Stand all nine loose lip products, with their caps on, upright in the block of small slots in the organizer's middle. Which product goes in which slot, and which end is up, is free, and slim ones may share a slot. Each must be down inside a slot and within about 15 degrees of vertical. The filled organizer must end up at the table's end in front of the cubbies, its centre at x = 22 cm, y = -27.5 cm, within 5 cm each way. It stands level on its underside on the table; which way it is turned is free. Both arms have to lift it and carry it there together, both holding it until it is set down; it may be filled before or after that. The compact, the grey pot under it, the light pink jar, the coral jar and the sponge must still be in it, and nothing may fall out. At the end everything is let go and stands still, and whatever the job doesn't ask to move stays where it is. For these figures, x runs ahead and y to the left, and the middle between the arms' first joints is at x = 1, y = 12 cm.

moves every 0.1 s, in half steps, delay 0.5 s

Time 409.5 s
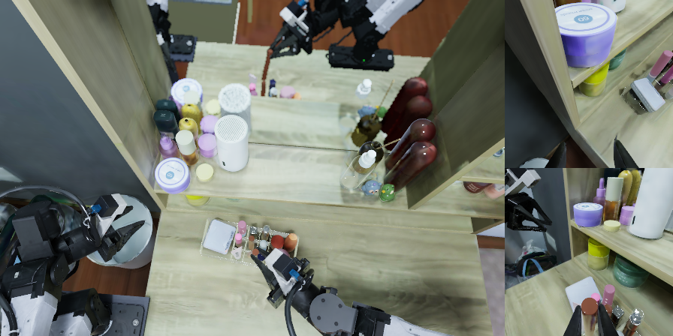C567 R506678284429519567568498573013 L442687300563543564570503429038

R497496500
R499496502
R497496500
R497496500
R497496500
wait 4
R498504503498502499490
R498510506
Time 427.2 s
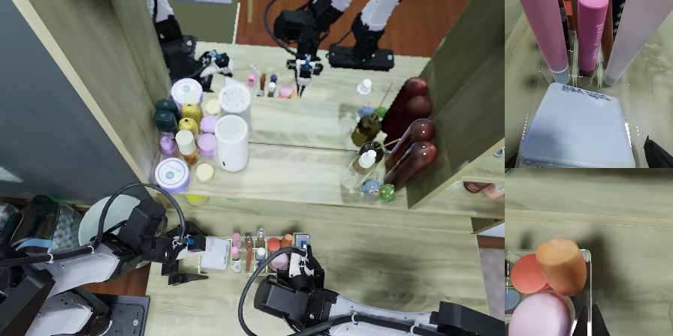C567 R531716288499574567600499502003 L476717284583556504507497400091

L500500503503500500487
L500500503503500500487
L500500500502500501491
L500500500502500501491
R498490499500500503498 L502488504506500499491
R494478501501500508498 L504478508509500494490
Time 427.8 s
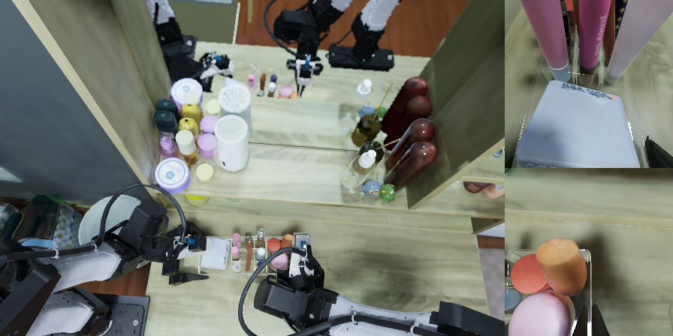C567 R531716288499574567600499502003 L476718284583556504507497400087

R494472501503500510498 L504472508511500495490
R493466503503500510498 L504466508510500497490
R489456502503500510498 L506460512510500497490
R485446504503502510498 L508454516511502495490
R483434510506502512498 L515446523513502495490
R478426514510502514498 L521438529517502493490
R500440510508502510498 L534432531520502492490
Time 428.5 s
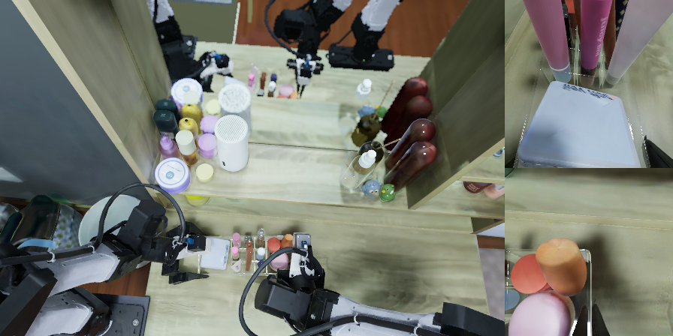C567 R530714288498574567600501503003 L476716284583555505508498400087

R518456505507500505498 L546426532521504491490
R529462508505500506498 L560444523516504494490
R534470507504498505498 L569462510510506497490
R541476512504496505498 L579470506508504496490
R546478515505494506498 L584472506508502496490
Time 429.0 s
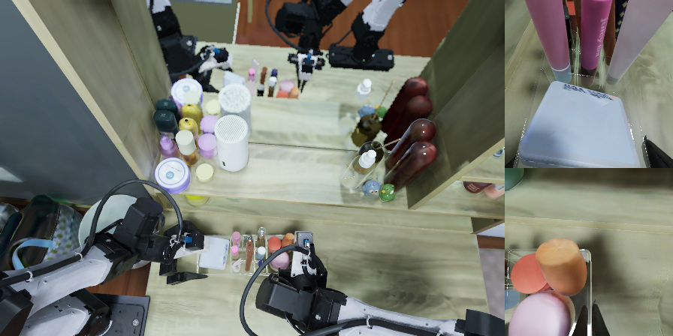C567 R531709288497575567600501503003 L477710284584554504507496400087

R558480519505492503498 L594470505507498493490
R565480522506490502498 L603470504507498493490
R572480523507488500498 L608470503506496492490
R574480523508488499498 L610468500506496492490
R570478522508488499498 L607466497506496492490
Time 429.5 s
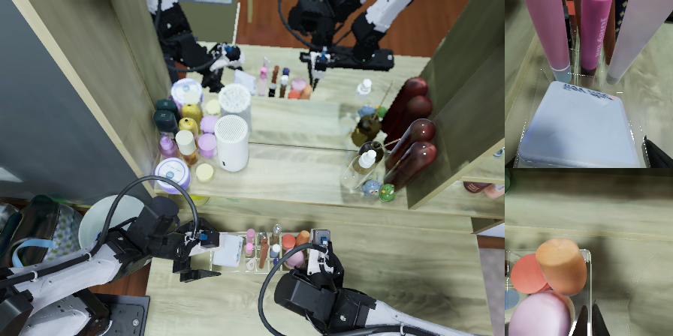C567 R541707289497574567600501503003 L487708284583555505508497400087

R564476521510488497498 L604464495506498492490
R559474520510488497498 L599464494504498491490
R556472518511488495498 L596464492504500491490
R556456525512490494498 L595464491504500491490
R557442533515490493498 L592466487503500492490
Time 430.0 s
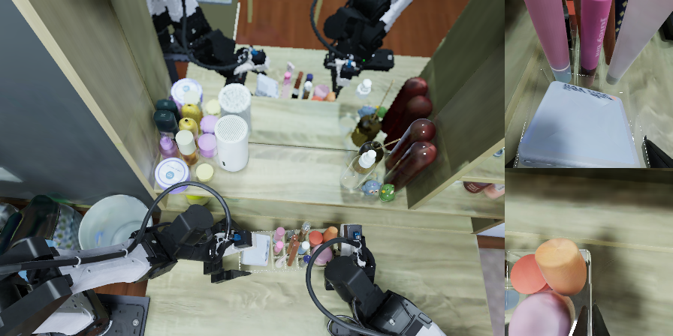C567 R558708292494574567600501507003 L504708285583556510513498401087

R563442532515490493498 L596466485504500491490
R571440535516490492498 L601460488507500490490
R582438533519490491498 L610458487510502490490
R590440532520490489498 L614458485510502490490
R598440528518492488498 L618458483510504490490
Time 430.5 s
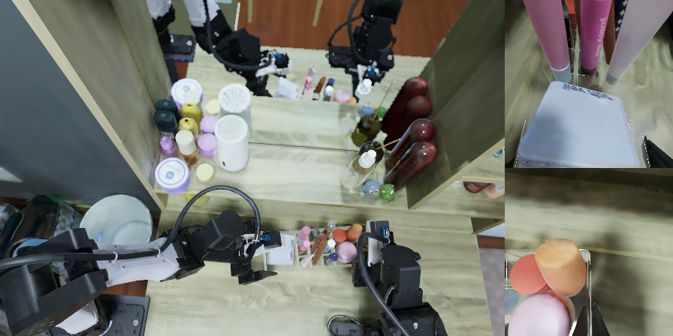C567 R571709293493576565600501510003 L517709284582557511516496401087

R602442525518492488498 L619456481510506490490
R604442522518494488498 L621456478511506491490
R605446518518494488498 L619456474512508489490
R606446513518496488498 L617456473512508489490
R608448510518498488498 L617454470512510489490
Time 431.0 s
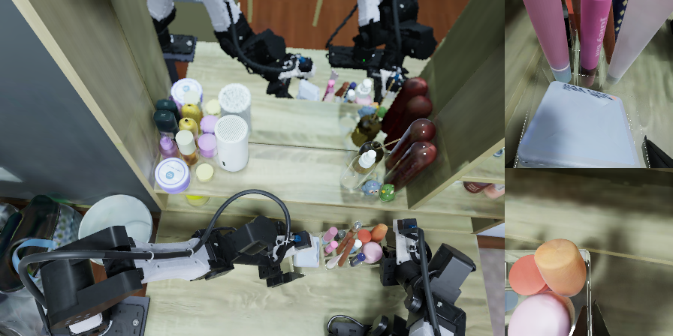C567 R587709293492578563599501511003 L533710283581557511518494402087

R604448509516498487498 L611452471512512489490
R599448509516500487498 L605454469512512489490
R589450509516498487498 L595454469512510489490
R582452512516498487498 L588456469512510489490
R576456517516498487498 L577460471512508489490
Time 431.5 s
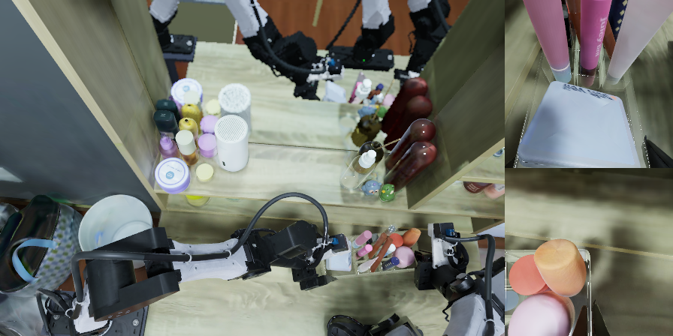C567 R606710290493578562600502510003 L552710281581557509516493402087

R571460521518498485498 L571464472511508488490
R560466523516498487498 L562466475511508488490
R553470525516498487498 L556466476511506488490
R527484521515496493498 L527490497509502494490
R503500517513496499498 L502516518507498500490
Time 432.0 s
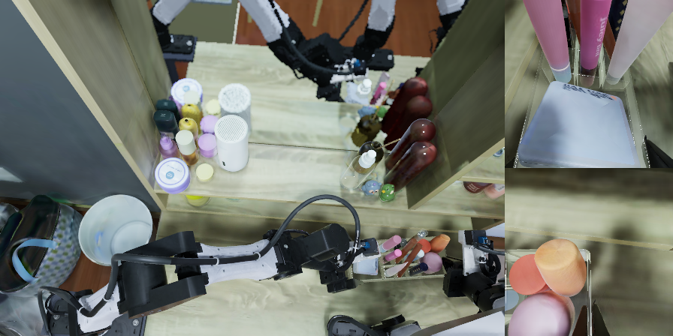C567 R619710287494578562600501507003 L565711280582557507513494401087

R501500516514498498498 L501516516508498499490
R503498517514498498498 L503514510508498499490
R505492518514498498498 L506508509507498497490
R503494517510498500498 L504508508
R502494514510498500498 L504504505
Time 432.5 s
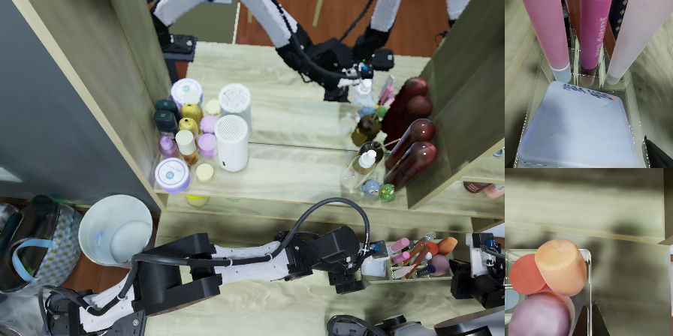C567 R623714286494579562600502507003 L569714279582558507512494401087

R502492511507498500498 L502502504
R500492510506498502498
R500492510
R500492510
R500492510
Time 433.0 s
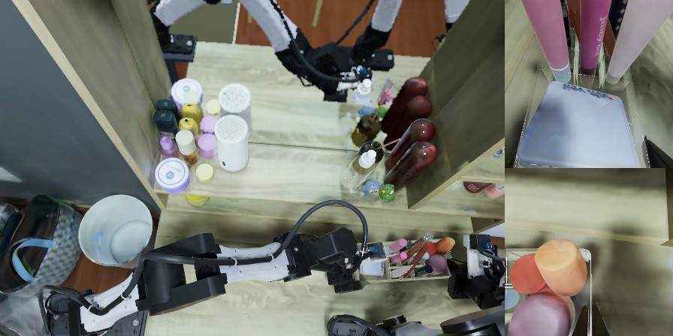C567 R623716287495576564600500508003 L569717280582556509512498401087

R501492508
R501492508
R501492508
R500492510
R501492508
R501492508
R501492508
R501494508 L502502501
R501496508 L502504501
R501498508 L500506500
R500500507 L500506500
R501500506 L500506500
L498506499
R500500503502500501514 L498504499499500502514
R500500503502500501510 L498504499499500502505
R502486504503502495506 L504470498501500496500
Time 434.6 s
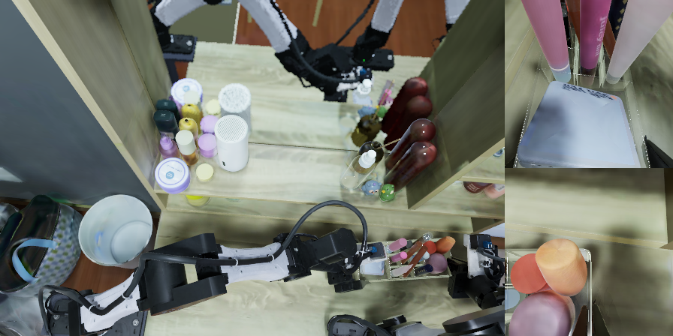C567 R624716288495575565600500508003 L569718281582556509513498401087

R508468506504500488500 L509436501505502489500
R508464503505500486500 L510432500505502489500
R505466503505500486500 L512428501506502487500
R505464503505500486500 L512416501508502486500
R502458501505500486500 L513404502507502483500
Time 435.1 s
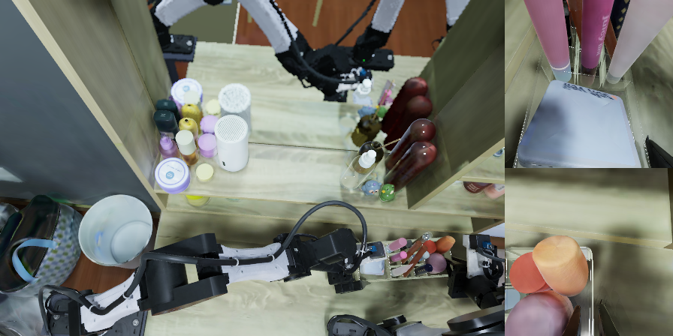C567 R623717288494575566600501508013 L569718281582556509514497401091

R503444502506508487500 L515384503507502480500
R503434502509514491500 L516374502506502477500
R502426504511518491500 L513364502506500477500
R500422503512518489500 L512362501507500476500
R500422503514516488514 L510364500507500476500
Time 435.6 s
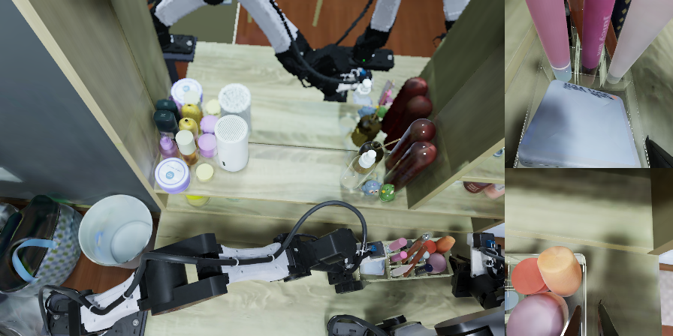C567 R625711288500574567600494507013 L570717281583555510514496401091

R496426502514514488514 L507368500506500477500
R494440501506496470521 L506382499507500480500
R494450501501476454514 L504394498505502482500
R494482501497476466507 L501444498504502491500
R496506502494482484500 L501490498503502500500
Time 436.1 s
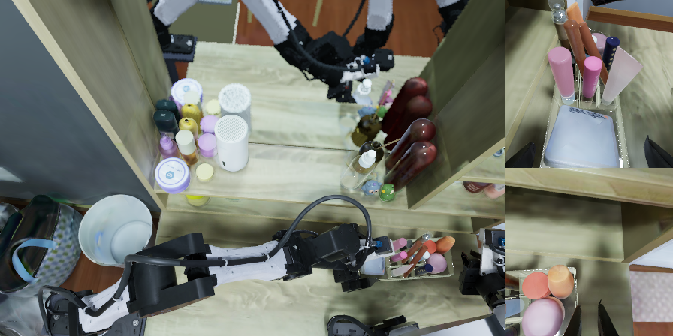C567 R626698288513569571599485497019 L571703281587548511514496401091

R496508502497490493500 L500492497
R496504502498492496500 L501490498
R496496502499494494500 L501490498
R496496502499494494500 L501490498
R496494502501496496500 L501490498
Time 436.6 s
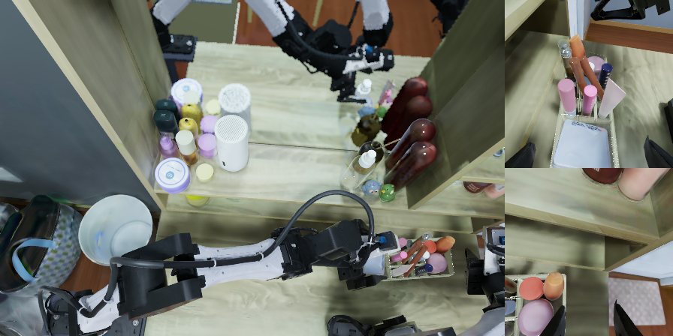C567 R626691288520565573595469502040 L572697281589544511515495401091

R496494502501496496500 L501488498
R496494502 L501488498
R496494502 L503486500
R497494500 L503486500
R497496500 L504486498
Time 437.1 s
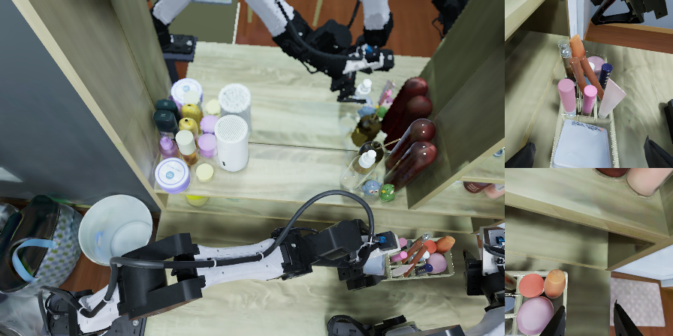C567 R626693288518566573595469504040 L572697281589545511515495401091

R499496502 L504486498
R499496502 L503486500
L503486500
L501488498
L501490498
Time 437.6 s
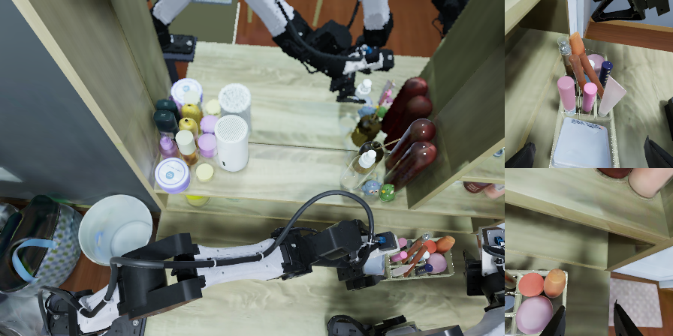C567 R626692288519566573595468505040 L571697281588545511515496401091

L501490498
L501490498
R494478498501506506500 L501490498
R490458493502514511500 L501492498
R501424496505526518500 L500492500
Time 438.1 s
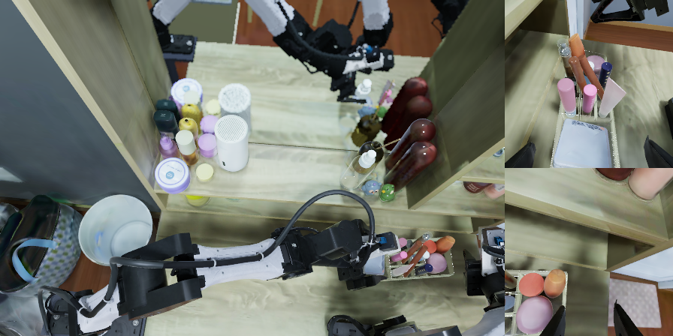C567 R626692289519566573595468505040 L572697281589545511514497401091

R516400499505536523500 L500492500
R506414499503546541500 L500492500
R490436498500552556500 L500492500
R478470499492556570500 L500492500
R478490504485558577500 L500492500
R482496502483562576500 L500494500
R484498498481568572500
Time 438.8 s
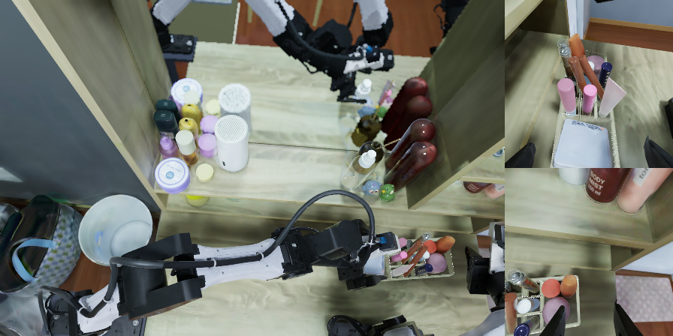C567 R622680288516567572599484493040 L572697281589545511514497401091

R488494496479574564500
R490496498477576560500
R492502497474580558500
R492506497470582557500
R495508497469584554500
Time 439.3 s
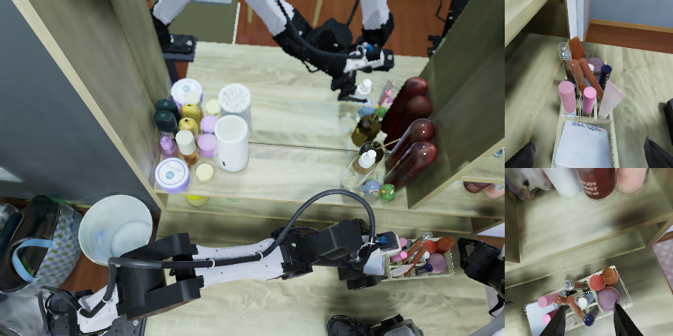C567 R614678288499578563588531463040 L572696281589544511514497401091

R497510498467588550500
R500514497467590543500
R500516497465590539500
R500534490464584533500
R497552483464576531500
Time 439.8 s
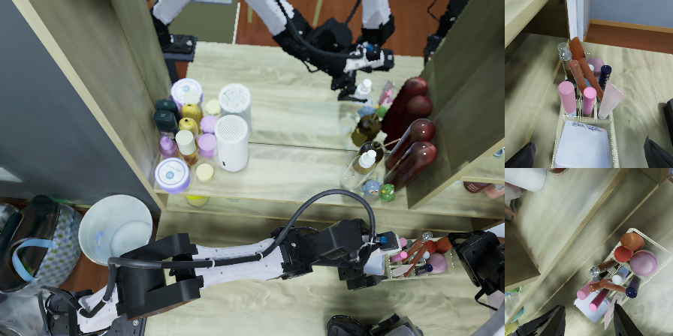C567 R608680287491585552548549427040 L572696281589544511514497401091

R514560476471564521500
R528566471476554513500
R529548476485536504500
R524530480487522501500
R518518485490514498500
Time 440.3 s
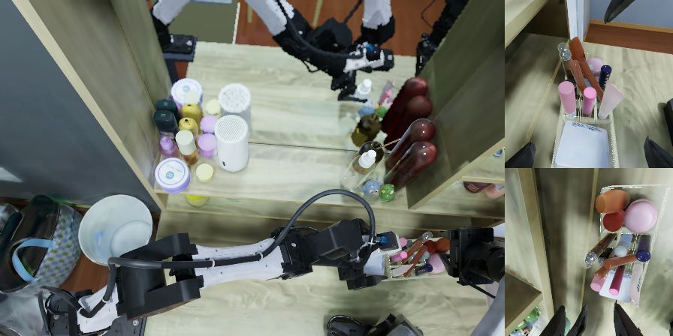C567 R603685286487591539496539408040 L572696281589544511514497401091

R518516488490510498500
R516516487491508496500
R516516487492508497500
R512512489492506497500
R507508493494504498500
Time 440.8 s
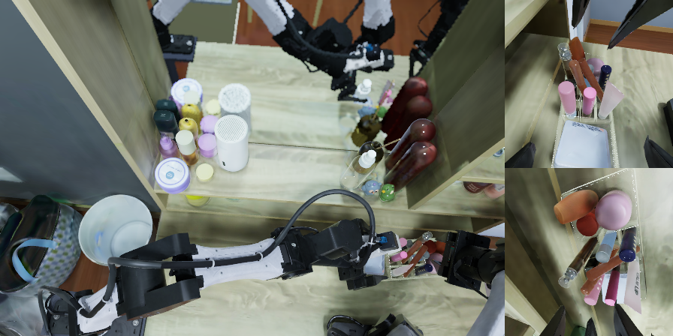C567 R604691284488593536476532408040 L572696281589544511514497401091

R505504496
hold
hold
hold
hold
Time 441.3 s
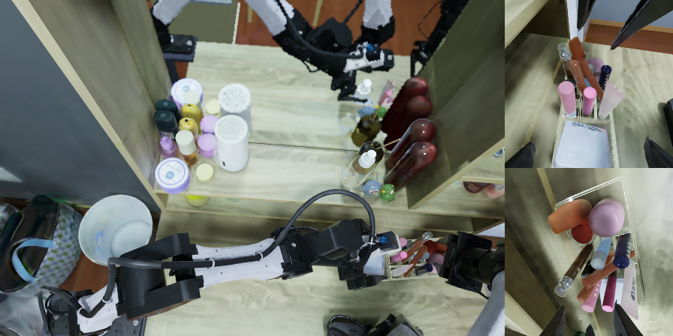C567 R605692282490594533473529408040 L572696281589544511514497401091

R498508503500500507500
R494514505499502512500
R490522508497500518500
R486526510497498522500
R485526511498496523500
R482524512498496523500
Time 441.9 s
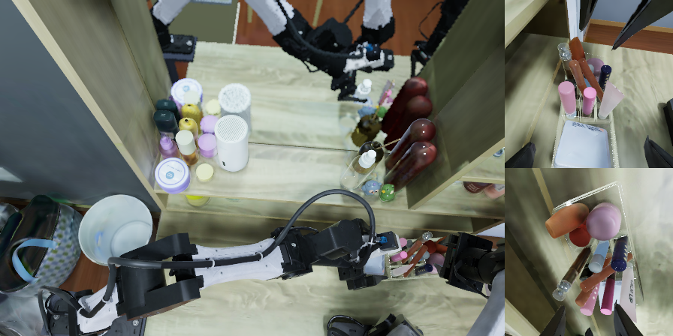C567 R606693282491594532473528408040 L572696281589544511514497401091

R485516511502496518500
R486512512504496515500
R490504510505496511500
R491500509505496506500
R494496508505496503500
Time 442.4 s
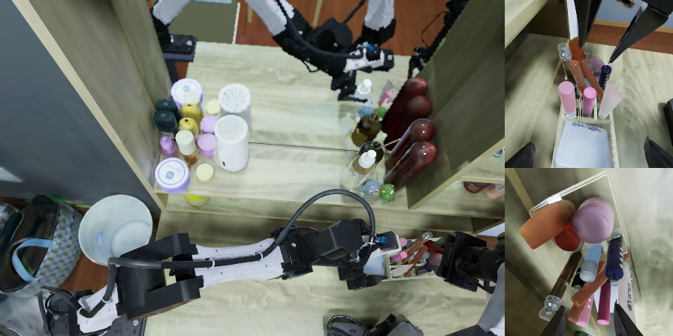C567 R604699282479594526469518407040 L572696281589544511514497401091

R494494508506496502500
R494494508505496503500
R494494508505496503500
R495494507506498502500
R497496505
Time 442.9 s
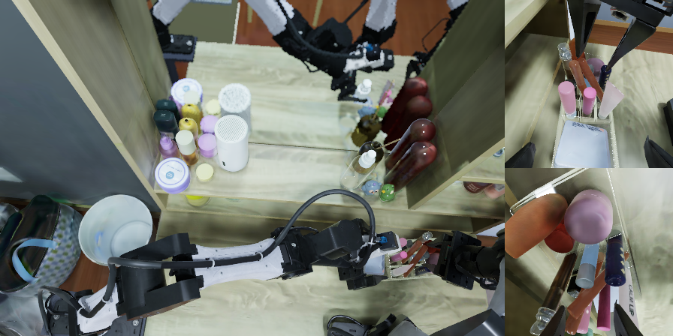C567 R603702282474593524469516406040 L572696281589544511514497401091

R498496503
hold
hold
hold
R497502500500498503500
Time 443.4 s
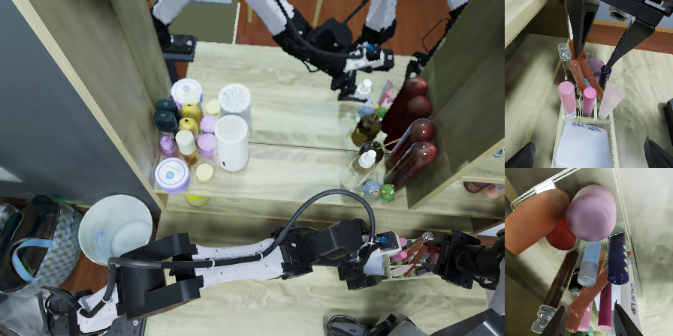C567 R603701283472592526469517406040 L572696281589544511514497401091

R494508501498498506500
R493512503499498509500
R493516503496498512500
R494514501496500509500
R497510498495500507500
R498502496
R497500493496500502500
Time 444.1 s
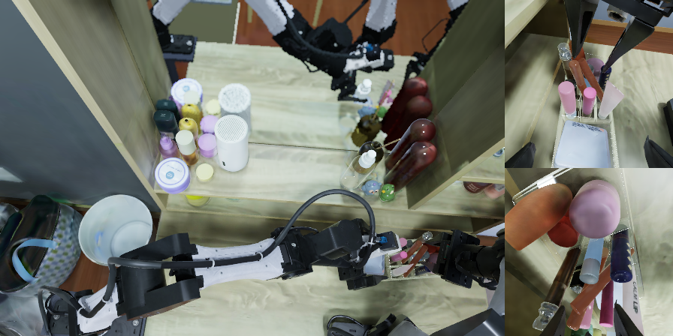C567 R602702284470592527470518406040 L572696281589544511514497401091

R499498492496500499494
R497496490496502499494
R498494486494502498493
R497492483495502497500
R498490482493502495495
R498490479492502494500
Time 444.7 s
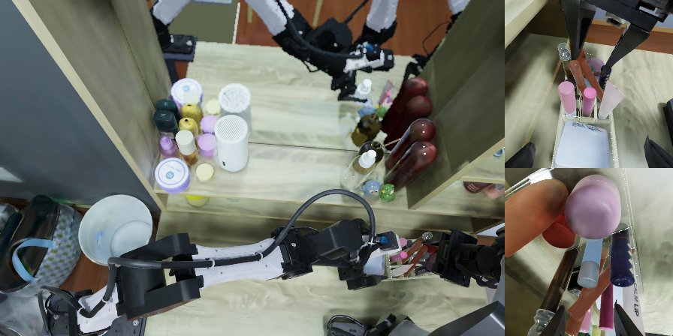C567 R601703284467591526470516406038 L572696281589544511514497401091

R499494477490502493495
R501494478490502493500
R499496477488502496495
R497498476487502498500
R499500477487502498500
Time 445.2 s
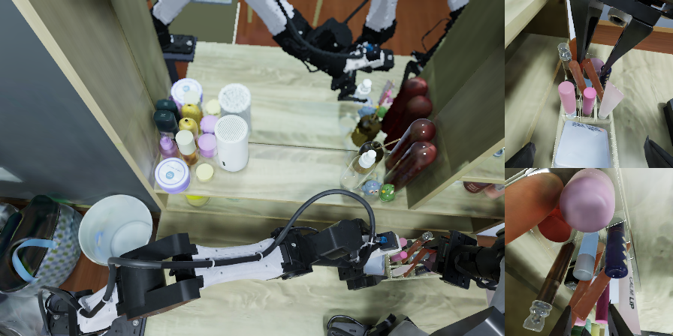C567 R600701283467591525470515406028 L572696281589544511514497401091

R501500478488502496500
R501500478488502496495
R499500480490502498495
R499500480488502499495
R500500483488502499500
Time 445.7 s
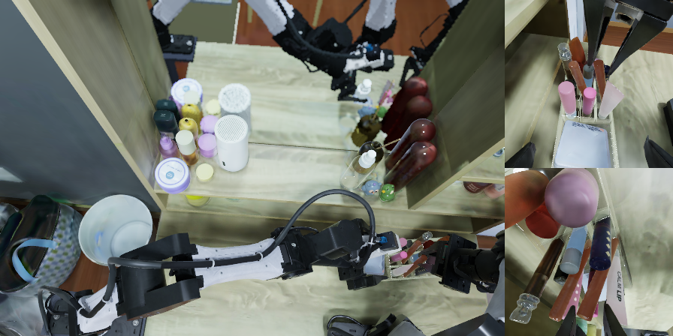C567 R599700280468592521470512405022 L572696281589544511514497401091

R502502484490504498500
R503502485490504498500
R503502485490502498494
R503502485490502498494
R503502485491502499494
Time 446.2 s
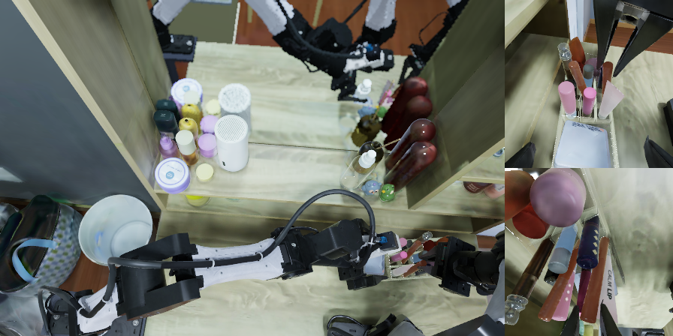C567 R598700278467593518471508405016 L572696281589544511514497401091

R505502486492502497490
R504502488492502497490
R504502488492502497504
R504502491492502497500
R505502493495502497500
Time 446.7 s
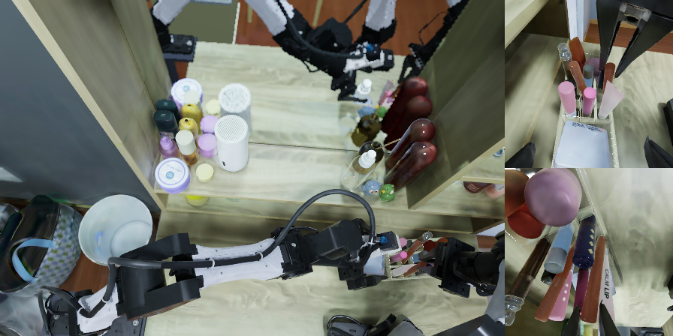C567 R598700277467593517470507405015 L572696281589544511514497401091

R505502496
R505502496
R504502498
R504502498
R504500498
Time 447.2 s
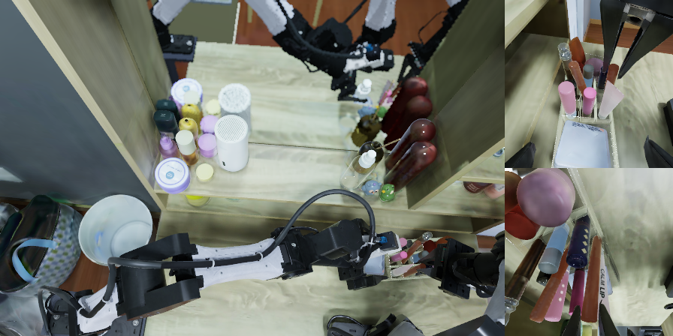C567 R597700276467593515469505405014 L572696281589544511514497401091

hold
hold
hold
hold
R502500501500500500514
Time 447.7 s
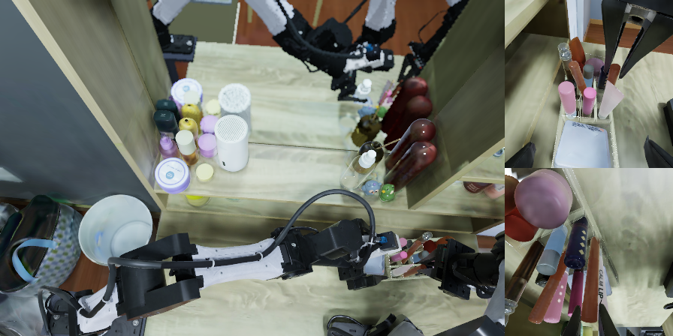C567 R598700276468593515469504405014 L572696281589544511514497401091

hold
R499498504503500502507
R493496510505500506500
R492496511505500506500
R495496511507500505500
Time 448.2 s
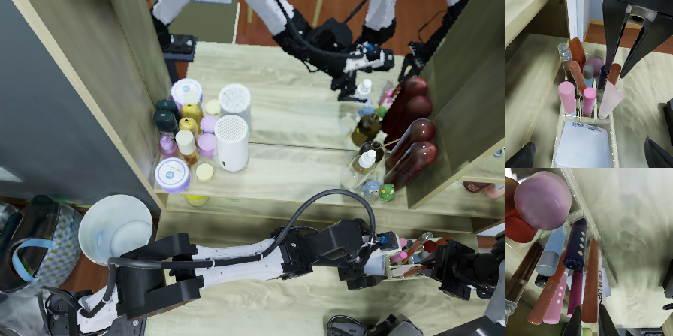C567 R598700275469594513469503405018 L572696281589544511514497401091

R495496511505500503500
R496498509
R497498508
R499494504504500498500
R502488501505500493500
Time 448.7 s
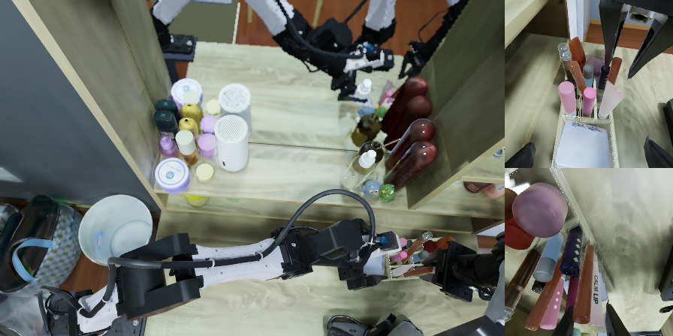C567 R599700274470595512469502405026 L572696281589544511514497401091

R506480499509500487500
R510472500511500481500
R513464499514500473500
R514460498515500469500
R517454493518500461500
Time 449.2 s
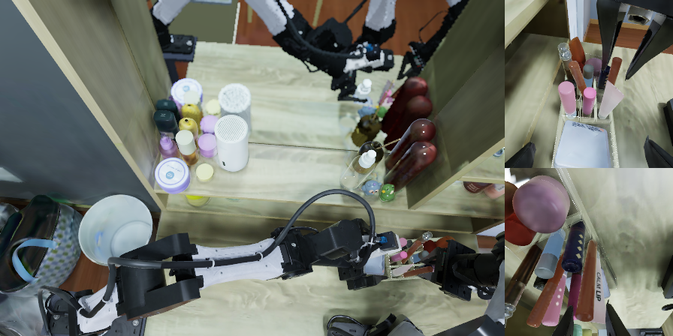C567 R598700275468594514469503405026 L572696281589544511514497401091

R520450492519502459500
R521452491517502458500
R524454490517502458500
R521462491513502465500
R519468491509502470500
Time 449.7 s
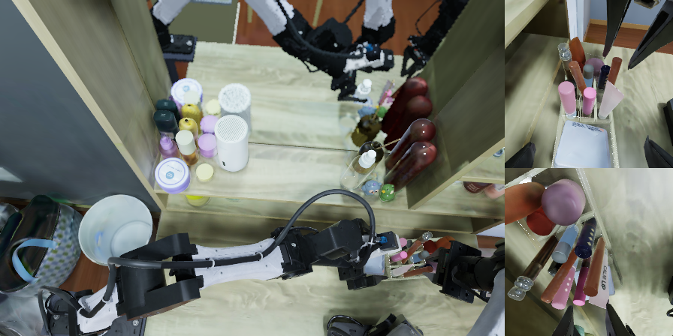C567 R599693275482595524471519406026 L572696281589544511514497401091

R516482492502502480500
R513490492500502486500
R512494494498502489500
R509494494499502492500
R509496494499502492500
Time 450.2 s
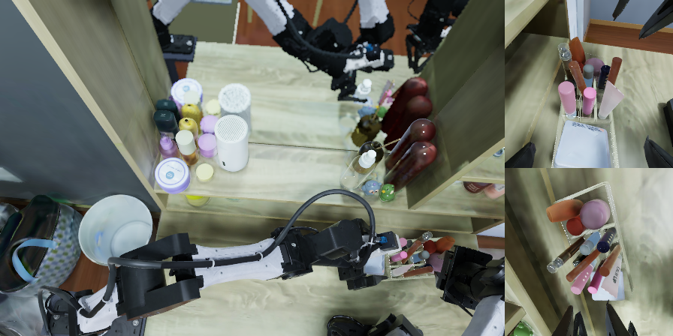C567 R602684275503593537477537410026 L572696281589544511514497401091

R509496494499502492500
R508496496497502493500
R505498496
R504498498
hold
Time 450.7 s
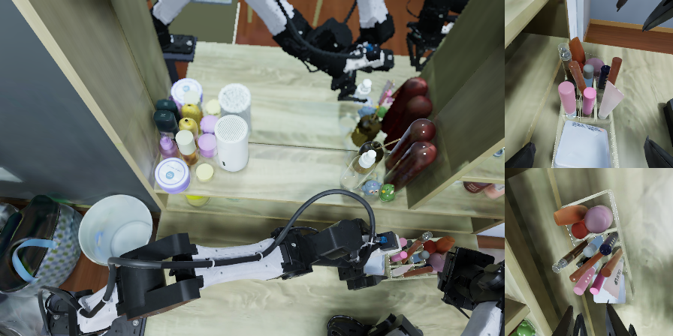C567 R602684275507592538477538410026 L572696281589544511514497401091

hold
hold
hold
hold
hold
